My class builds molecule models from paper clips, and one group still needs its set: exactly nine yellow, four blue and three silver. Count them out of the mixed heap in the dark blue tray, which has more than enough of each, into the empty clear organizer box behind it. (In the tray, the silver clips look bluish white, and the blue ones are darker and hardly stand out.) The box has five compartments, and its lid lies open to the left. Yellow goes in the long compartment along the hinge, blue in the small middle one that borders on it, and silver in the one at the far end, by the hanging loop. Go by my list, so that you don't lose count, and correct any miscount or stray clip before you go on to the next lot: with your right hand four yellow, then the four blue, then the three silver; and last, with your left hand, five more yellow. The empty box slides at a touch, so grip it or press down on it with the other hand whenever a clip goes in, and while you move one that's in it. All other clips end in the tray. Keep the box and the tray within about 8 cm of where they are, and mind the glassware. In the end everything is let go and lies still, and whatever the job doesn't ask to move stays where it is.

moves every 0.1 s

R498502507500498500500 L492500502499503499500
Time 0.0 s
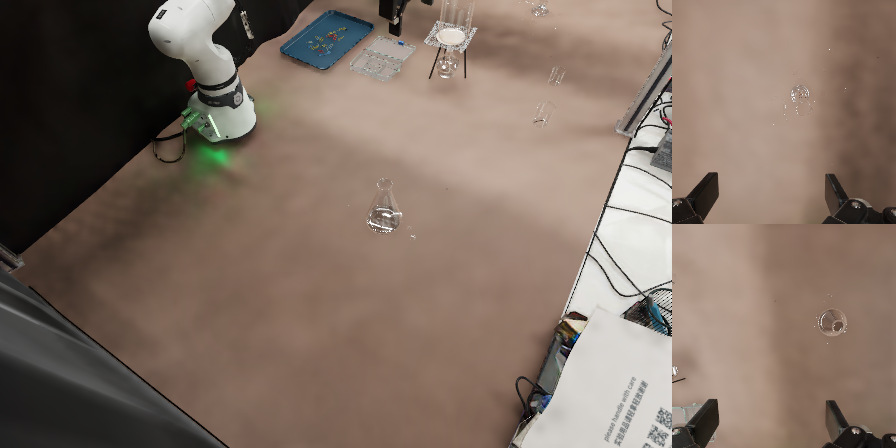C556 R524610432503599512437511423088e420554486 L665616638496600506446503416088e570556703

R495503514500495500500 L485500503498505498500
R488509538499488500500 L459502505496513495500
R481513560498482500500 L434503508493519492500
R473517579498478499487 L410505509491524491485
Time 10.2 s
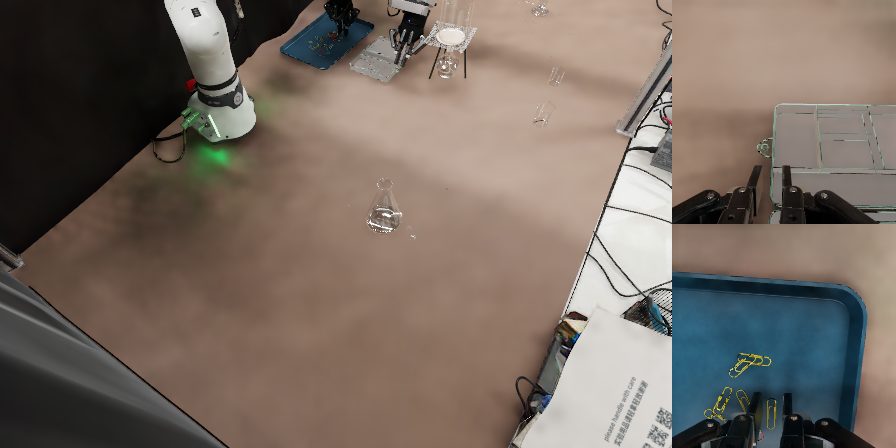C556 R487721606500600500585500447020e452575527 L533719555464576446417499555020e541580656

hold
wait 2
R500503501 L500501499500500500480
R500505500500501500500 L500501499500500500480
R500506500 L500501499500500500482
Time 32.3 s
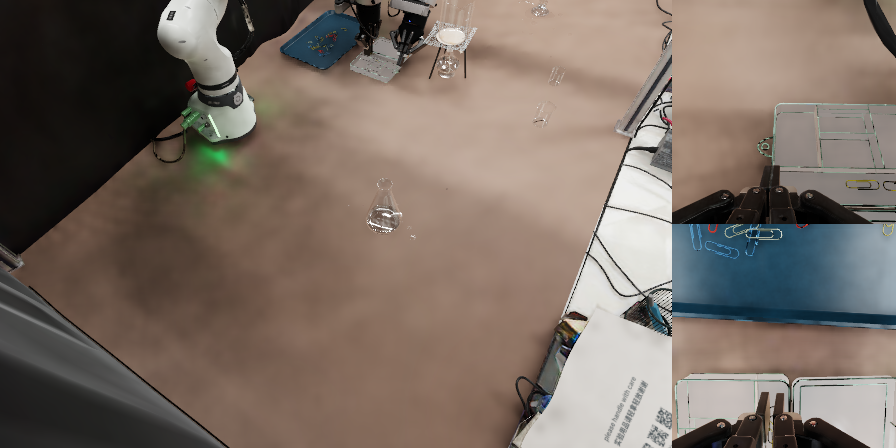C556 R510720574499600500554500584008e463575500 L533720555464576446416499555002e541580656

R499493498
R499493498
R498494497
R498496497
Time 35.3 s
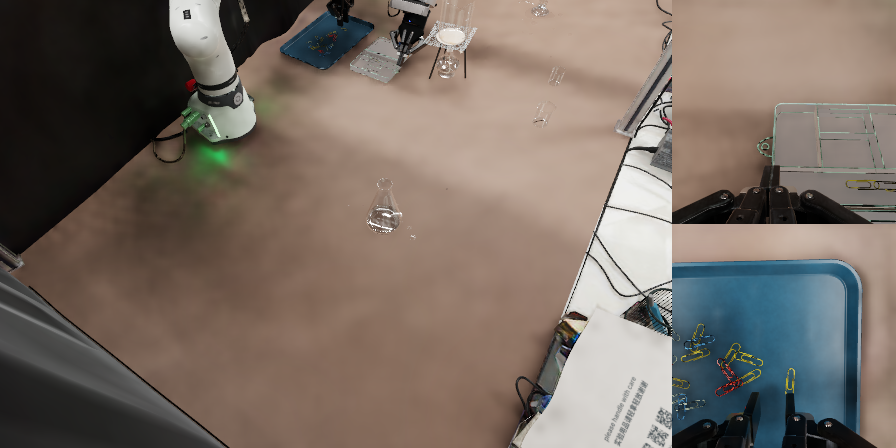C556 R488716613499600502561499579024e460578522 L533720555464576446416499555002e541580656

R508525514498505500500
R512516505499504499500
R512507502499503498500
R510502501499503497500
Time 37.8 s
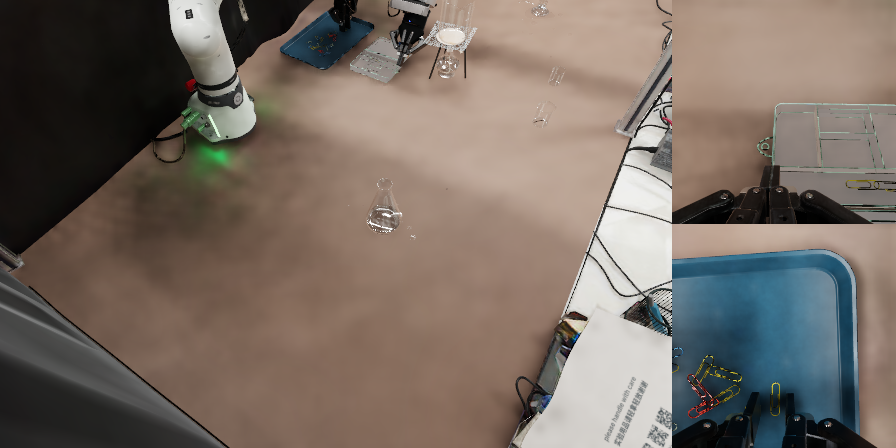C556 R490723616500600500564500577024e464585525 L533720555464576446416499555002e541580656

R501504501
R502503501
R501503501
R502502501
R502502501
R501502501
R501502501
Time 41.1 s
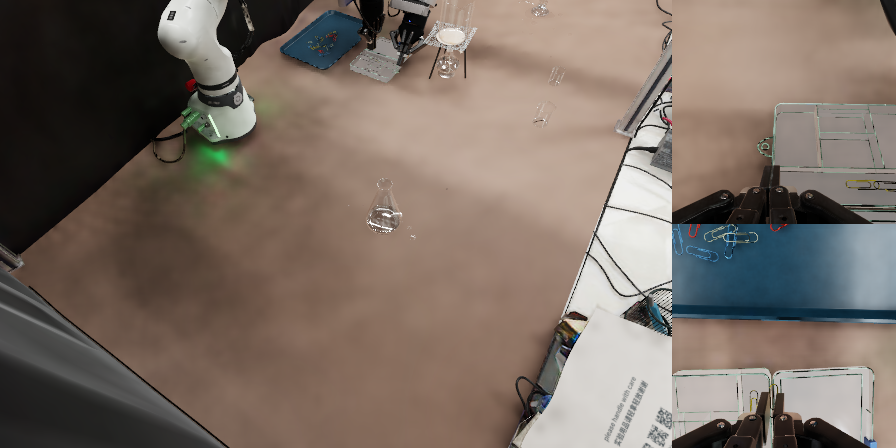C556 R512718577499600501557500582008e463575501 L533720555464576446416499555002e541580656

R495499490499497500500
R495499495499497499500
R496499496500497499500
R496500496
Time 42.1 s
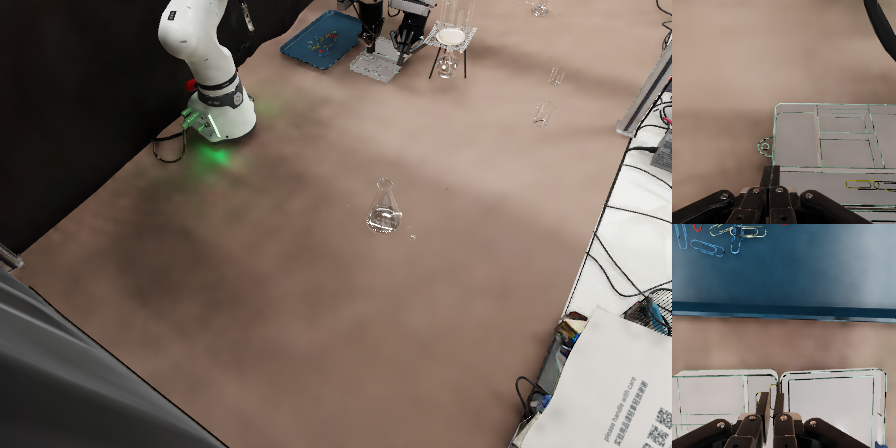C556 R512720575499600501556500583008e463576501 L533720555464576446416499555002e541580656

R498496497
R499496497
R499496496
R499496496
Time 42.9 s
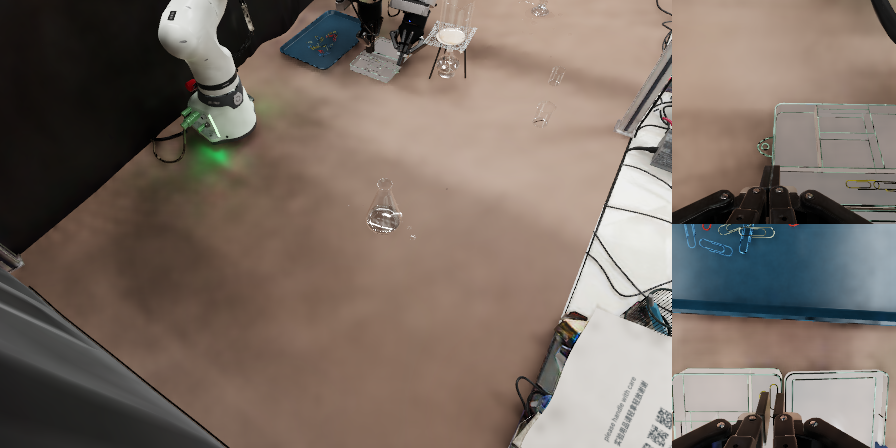C556 R511719575500600500554499584008e462574501 L533720555464576446416499555002e541580656

hold
hold
hold
hold
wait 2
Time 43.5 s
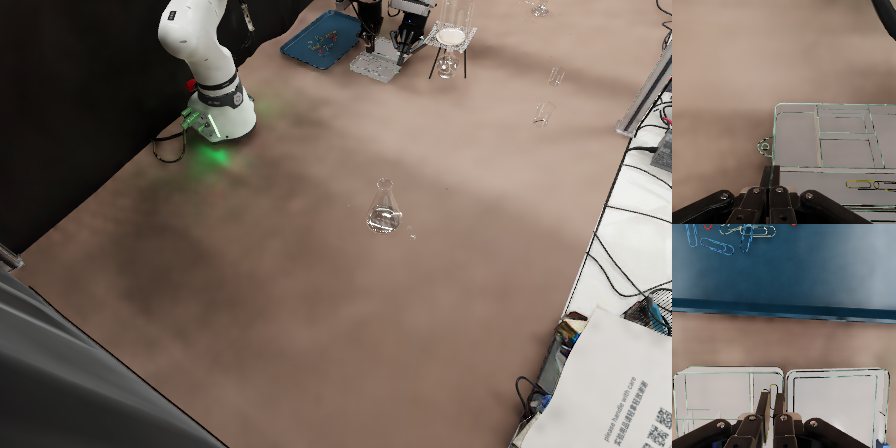C556 R511719574500600500555500584008e461574501 L533720555464576446416499555002e541580656

hold
R500500501500500500513
R500500501500500500513
R500497501500500500513
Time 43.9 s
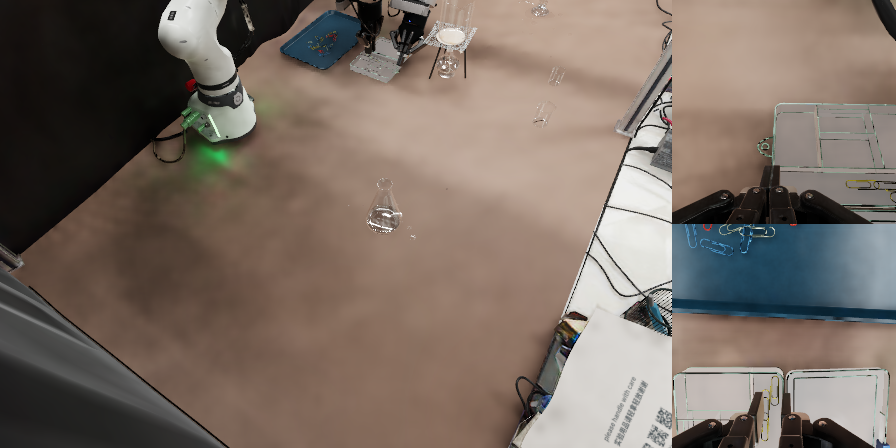C556 R511719574500600500555500584020e461574501 L533720555464576446416499555002e541580656

R500493501
R497489503500506500500
R495485504500511500500
R479482513499531500500
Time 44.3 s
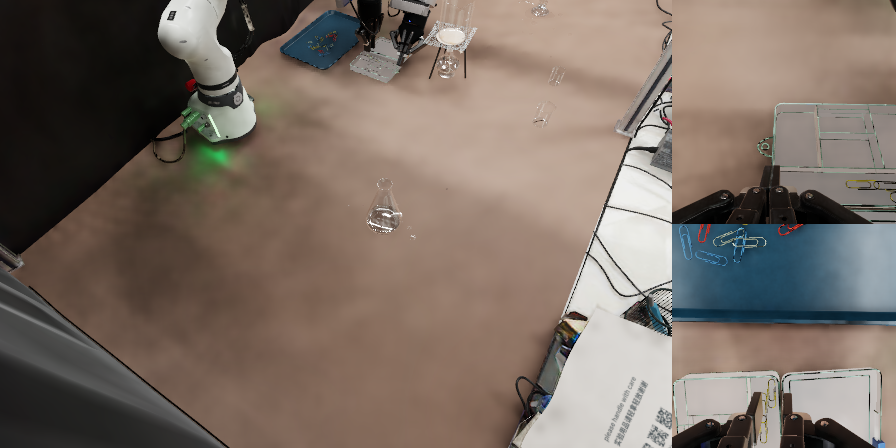C556 R510717576499600502561499579021e460573502 L533720555464576446416499555002e541580656

R463481522498550500500
R451485530497561499500
R459488524497548498500
R460492523497549497500
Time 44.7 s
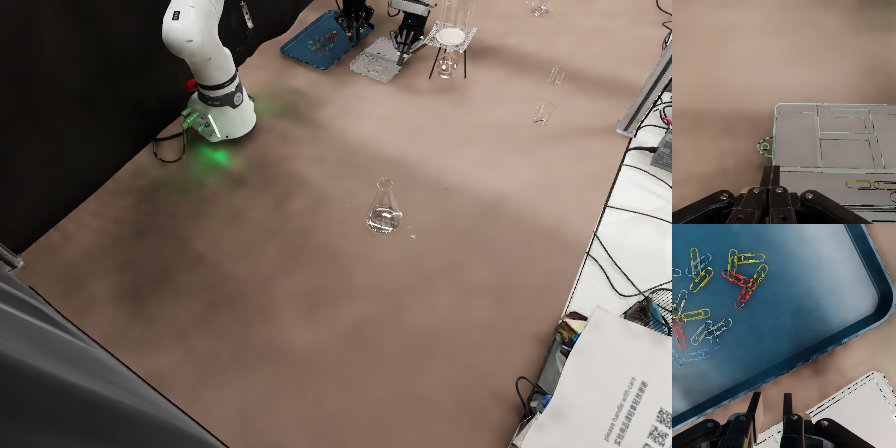C556 R497713585498600502592501538021e454569508 L533720555464576446416499555002e541580656

R474494513497537498500
R472501515498544498500
R479503512498535498500
R472507518499542499500
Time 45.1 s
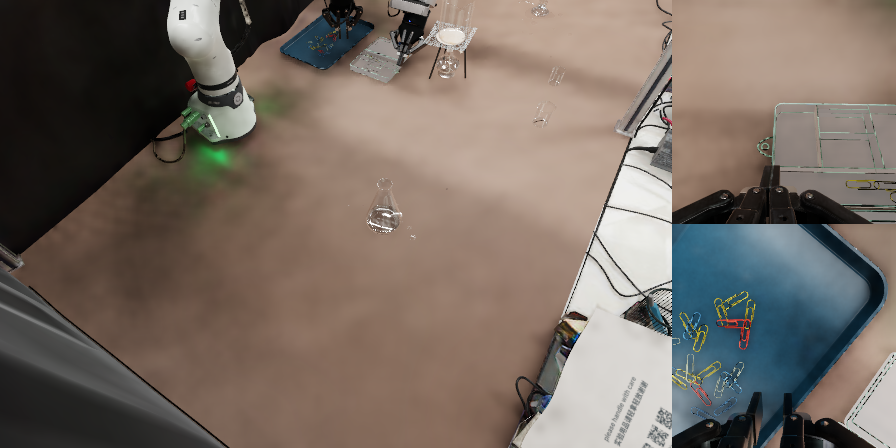C556 R488714589499600501600501499021e448567514 L533720555464576446416499555002e541580656

R477506515499534499500
R478512515499536499500
R480517514498538499500
R486517509498531499500
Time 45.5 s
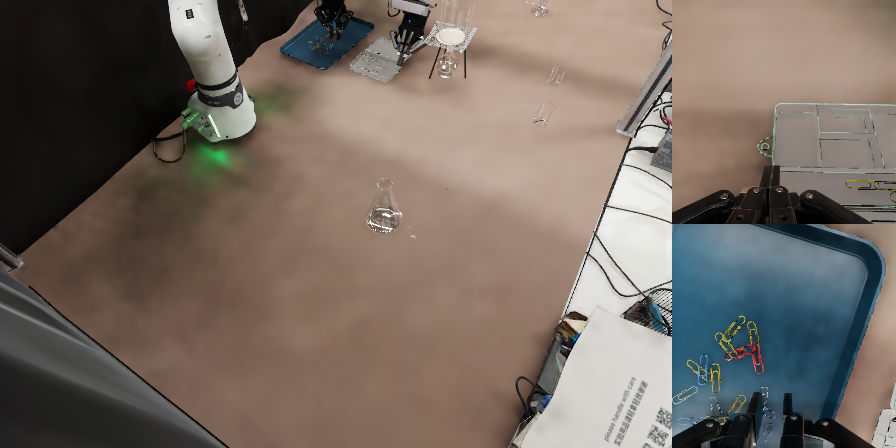C556 R480717593499600501593501463021e446567519 L533720555464576446416499555002e541580656

R491516507499521499500
R496512504499512499500
R499510503500507500500
R500509502499504500500
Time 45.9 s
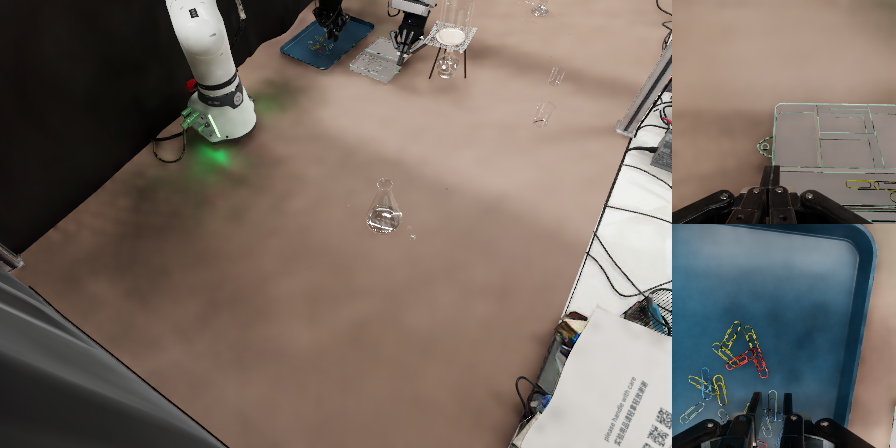C556 R479718594500600500587500451021e445567521 L533720555464576446416499555002e541580656

R499509503
R499509503
R498509503
R499508504
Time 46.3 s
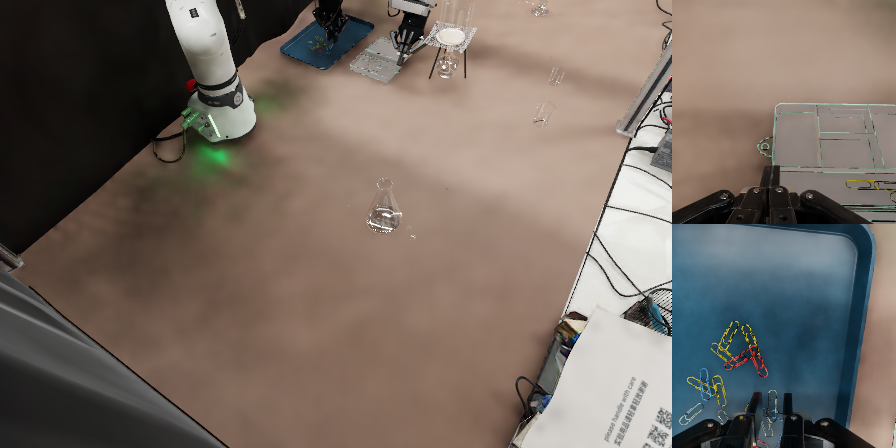C556 R478719593500600500586500450021e446568522 L533720555464576446416499555002e541580656

R500506504
R503504504
R504501503
R504500502
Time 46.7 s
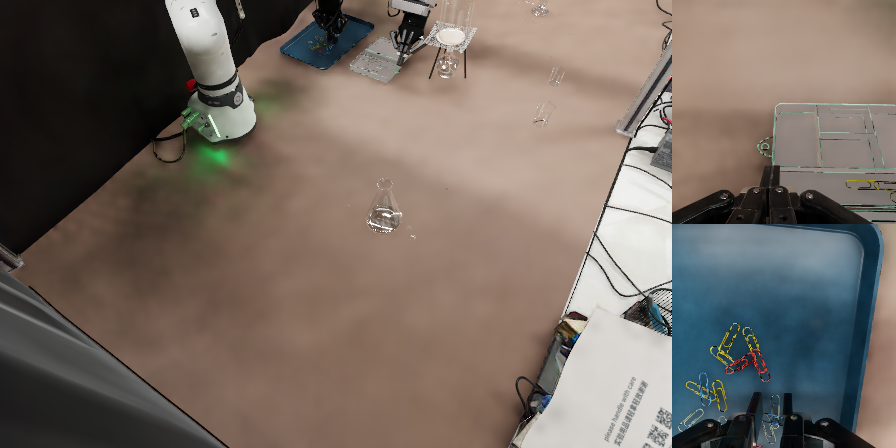C556 R478721594500600500586500450021e447569523 L533720555464576446416499555002e541580656

R502499501
hold
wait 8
R499501499
R500503499
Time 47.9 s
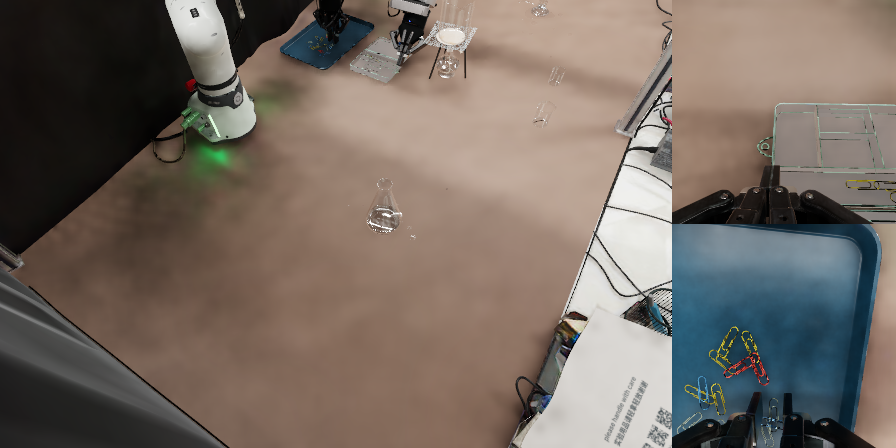C556 R479721595500600500586500450021e447569523 L533720555464576446416499555002e541580656

R500506499
R499508499
R500509500
R500509500
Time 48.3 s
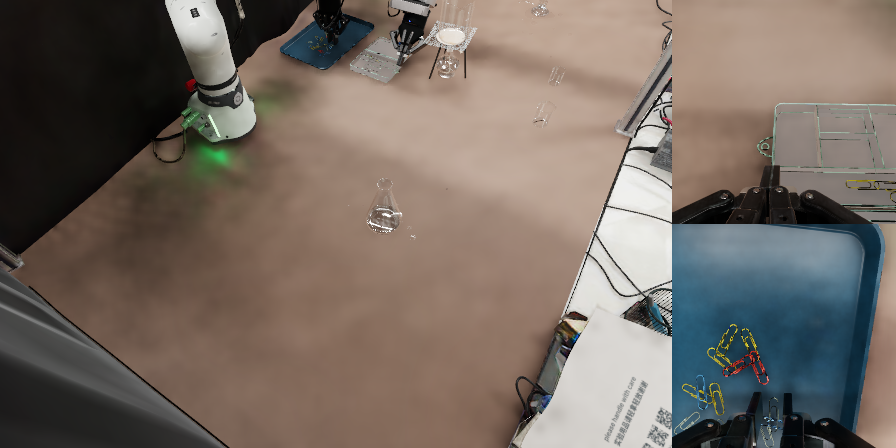C556 R478722594500600499587499450021e447569523 L533720555464576446416499555002e541580656

R501508501
R502507502
R502505503
R503505504
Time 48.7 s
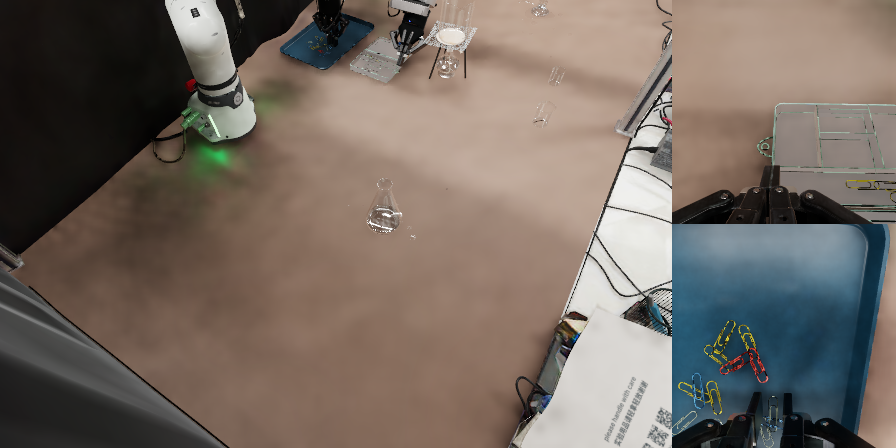C556 R478723594500600498587499450021e448570524 L533720555464576446416499555002e541580656

R503504504
R503504504
R503504504
R503503505
R502503504
R501502503
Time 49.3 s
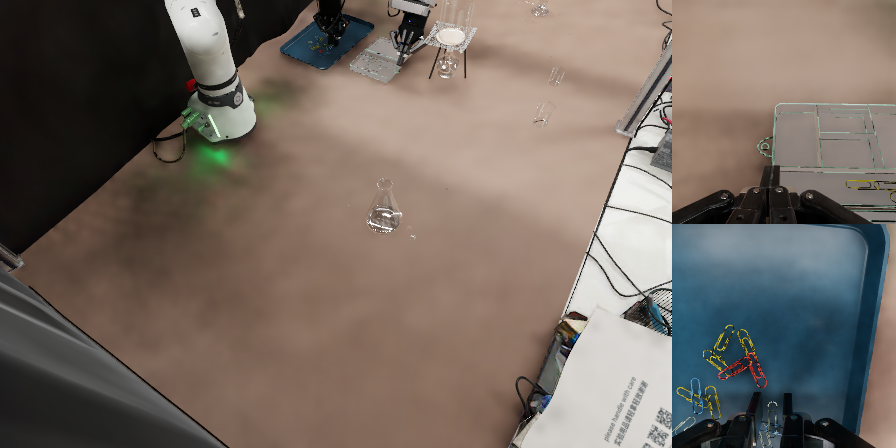C556 R479724594500600499586499450021e448571524 L533720555464576446416499555002e541580656

R500502502
R500501500
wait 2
R500502499
R500503499
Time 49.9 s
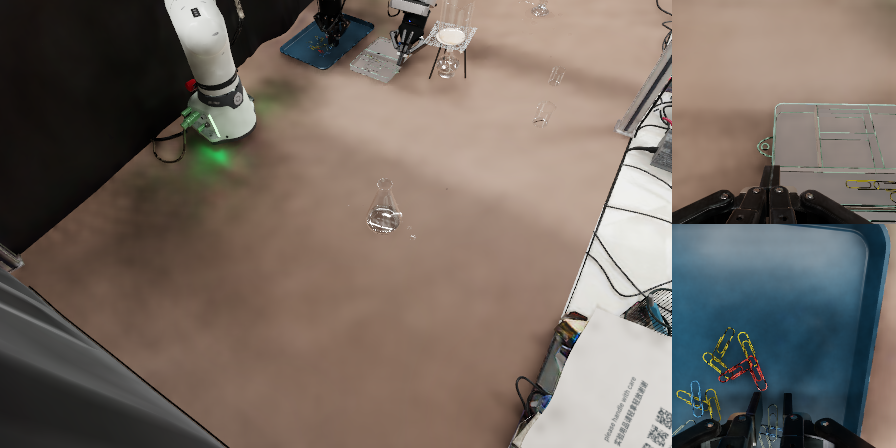C556 R479724595500600500586499450021e449571524 L533720555464576446416499555002e541580656

R499503499500499500487
R499503499500499500487
R499503499500500500487
R498501499
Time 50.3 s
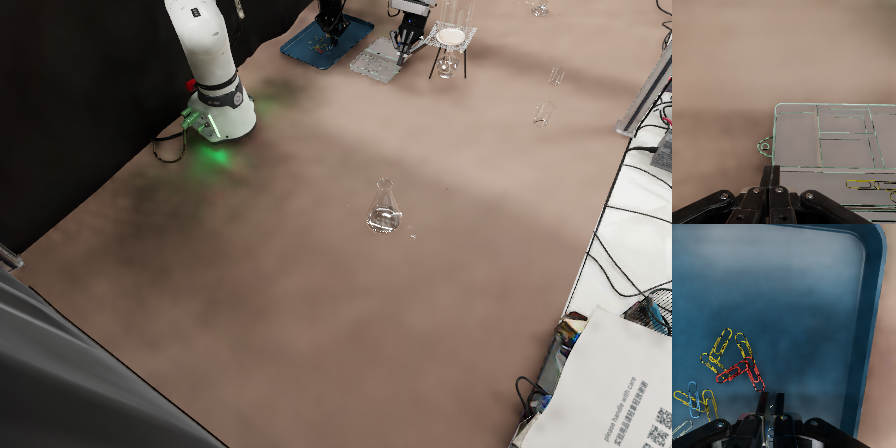C556 R480724595501600500587499450008e449571524 L533720555464576446416499555002e541580656

R497501499
R497502499
R497499499
R497496499
R497490499
R497484499
R503479501
R509474502
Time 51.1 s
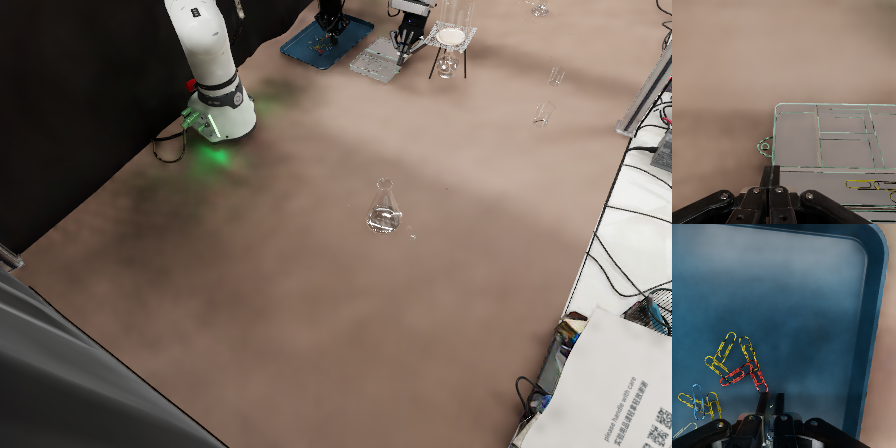C556 R480723596501600500587499450008e449571524 L533720555464576446416499555002e541580656

R522479503
R532486504
R526494502
R517502501499498503500
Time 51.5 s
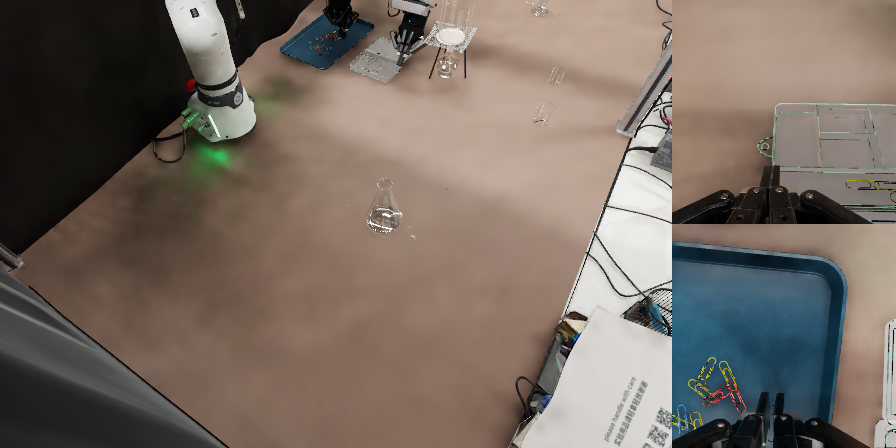C556 R488719598503600500586497449008e450571524 L533720555464576446416499555002e541580656

R506507499499498504500
R501507498499498504500
R499504498499498503500
R500501498
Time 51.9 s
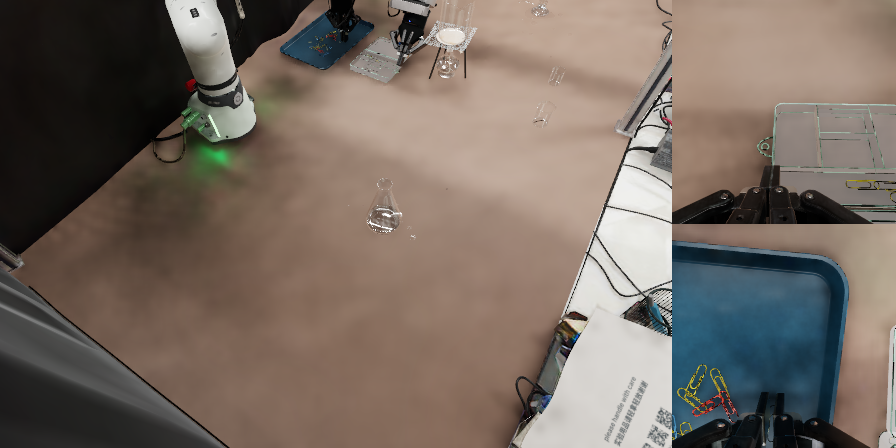C556 R489723598501600500586499449008e452573524 L533720555464576446416499555002e541580656

R500498498
R501496498
R501495498
R501495498
R501496498
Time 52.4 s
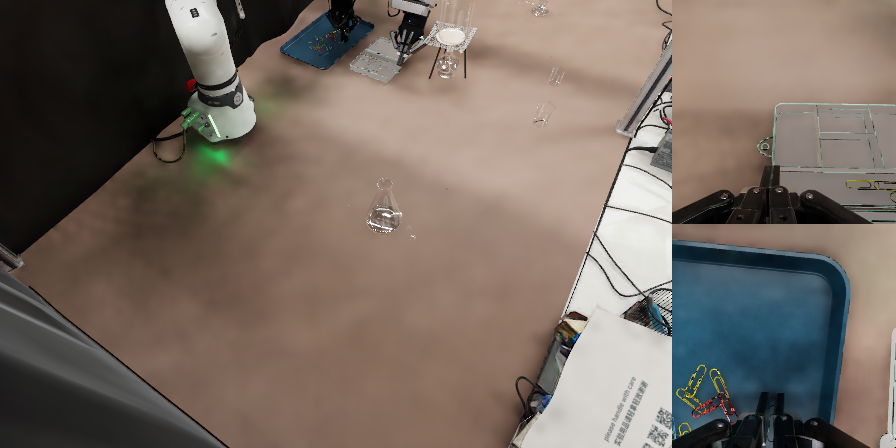C556 R489723598501600500586499449008e453574525 L533720555464576446416499555002e541580656

R500496498
R500496498
R499497498
R499497498
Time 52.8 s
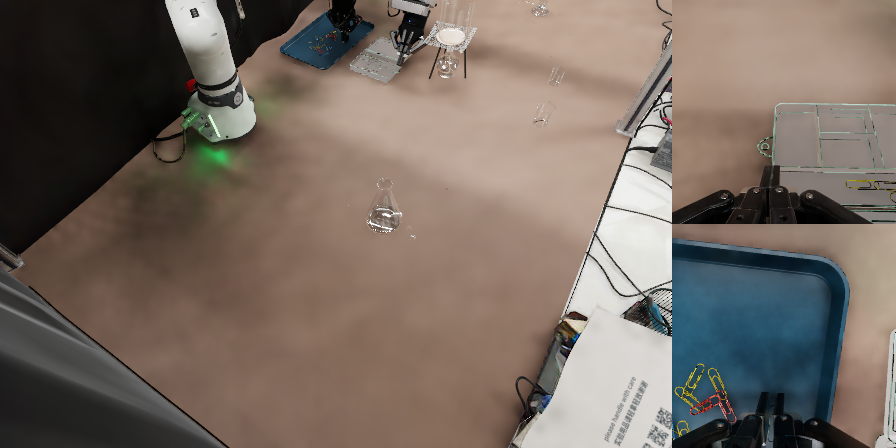C556 R489723598500600499587500451008e453574524 L533720555464576446416499555002e541580656

R498497499
R498497500
R498497500
R499498499
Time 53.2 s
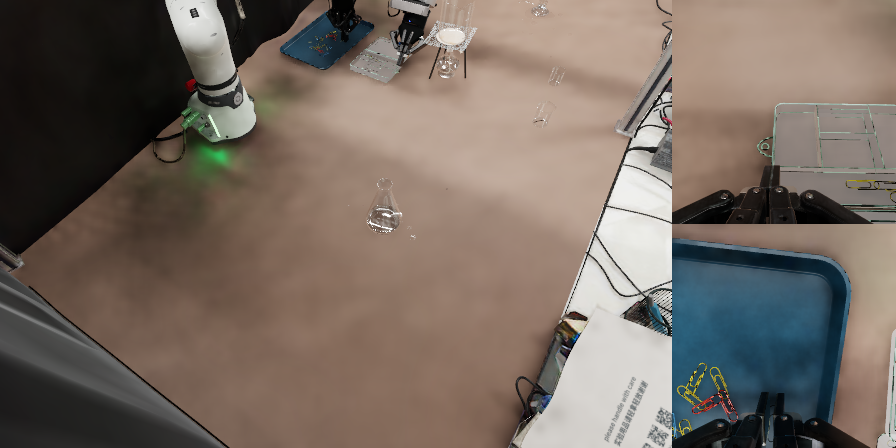C556 R489722598500600500587500450008e453574524 L533720555464576446416499555002e541580656

R500498499
R500498498
R500498498
R500498499
R499498499
hold
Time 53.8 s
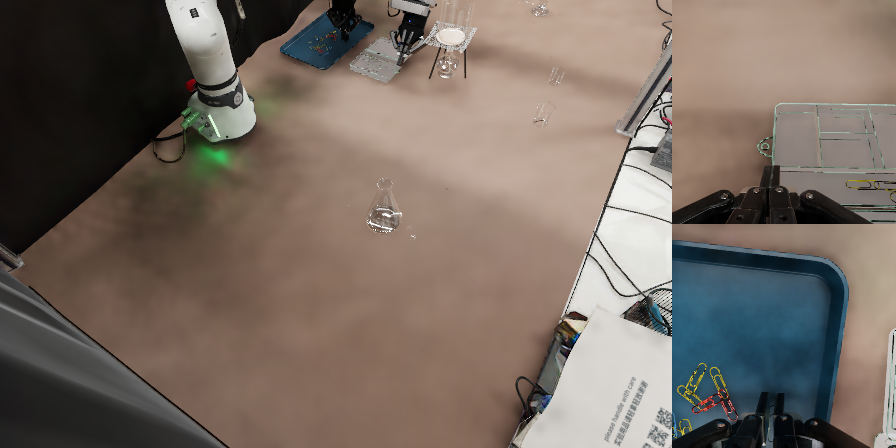C556 R489722598500600500587500450008e452573524 L533720555464576446416499555002e541580656

hold
R499500498
R499501498
R499501499
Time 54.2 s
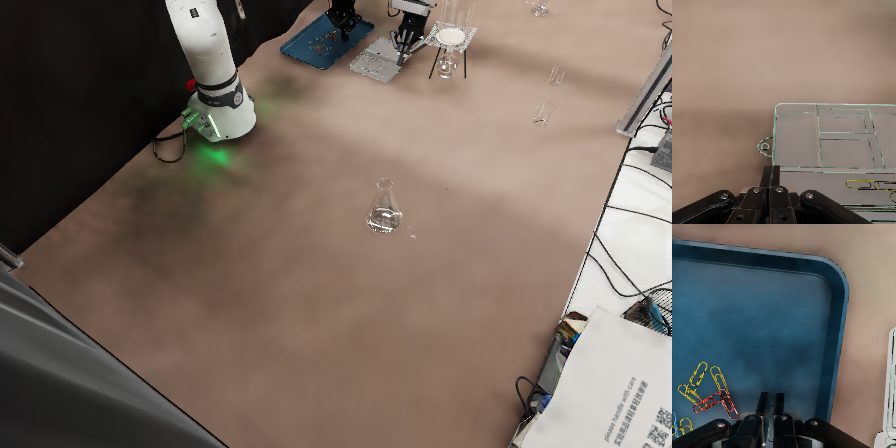C556 R489722598500600499587500450008e452573524 L533720555464576446416499555002e541580656

hold
hold
hold
hold
R500500500501500500513
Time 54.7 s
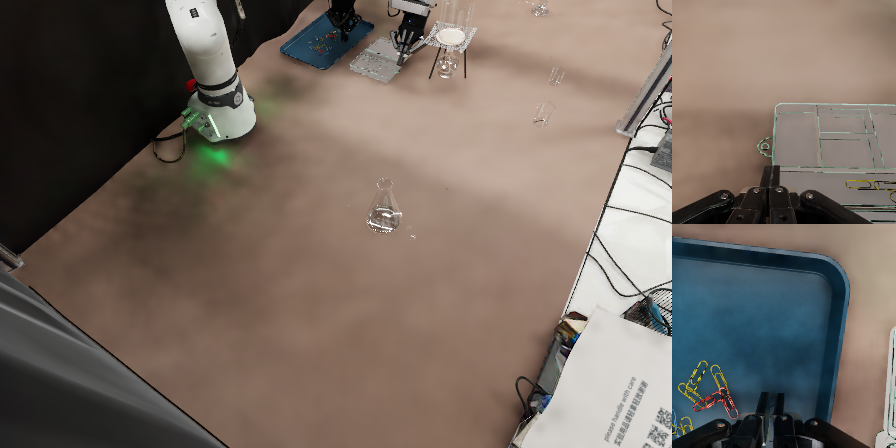C556 R489722598500600499587500450008e452573524 L533720555464576446416499555002e541580656

R500500500501500500513
R500497500501500500512
R500493501
R495486503501498500500
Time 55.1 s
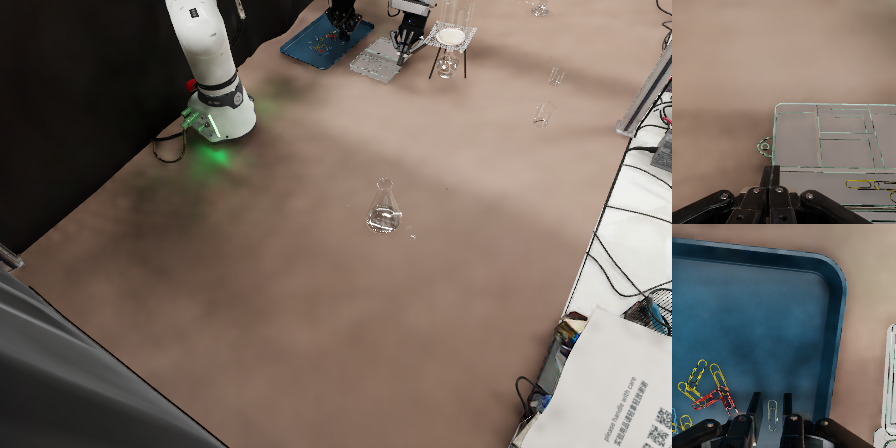C556 R489721598500600500587500450020e451572524 L533720555464576446416499555002e541580656

R489481504501497500500
R463477508500493500500
R439476511499490500500
R431491511499488499500
